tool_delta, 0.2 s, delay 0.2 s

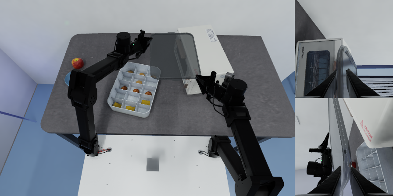R 217 643 454, -58 22 79, 12 98 -18, 12. L 7 649 704, 74 19 65, 23 -97 2, 13. Camera 885, -1 88 48, 100 2 0

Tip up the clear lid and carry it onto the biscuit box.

R427500525501493502488 L528488450496493502487
